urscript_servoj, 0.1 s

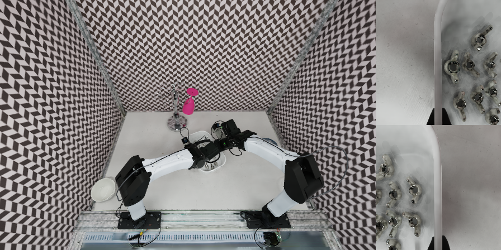R joints 28 95 68 -33 -9 7, 344 -84 130, 35 39 -85, 45 -87 -21, 4. L joints -57 100 76 -52 -31 -82, 273 49 134, 53 10 -84, 44 -88 17, 4. Camera -114 67 885, 63 0 -78, 0 -100 -1
servoj([0.4962, 1.6530, 1.1894, -0.5742, -0.1644, 0.1246]) # right
rq_move(244) # right
servoj([-0.9976, 1.7408, 1.3183, -0.9028, -0.5329, -1.4284]) # left
rq_move(245) # left

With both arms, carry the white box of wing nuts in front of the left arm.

servoj([0.6015, 1.7492, 1.2761, -0.5633, -0.0731, 0.2349]) # right
rq_move(255) # right
servoj([-0.9042, 1.6131, 1.1487, -0.7935, -0.4843, -1.3230]) # left
rq_move(255) # left
